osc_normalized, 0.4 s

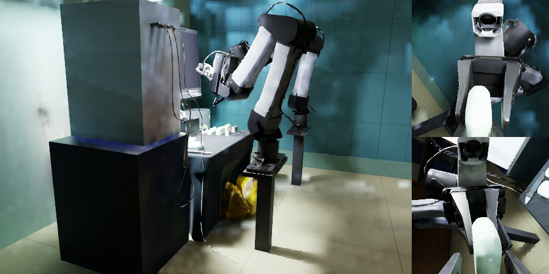R 202 36 238, -7 97 -23, 45 -17 -88, 44. L 203 67 234, 12 -99 9, -45 2 89, 20. Camera -209 1203 270, 40 -89 -21, -91 -41 0

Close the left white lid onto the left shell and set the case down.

[-0.069, -0.104, 0.006, 0.029, 0.016, 0.072, 0.03, 0.012, -0.001, -0.002, -0.004, 0.014, 0.017, 0.80]
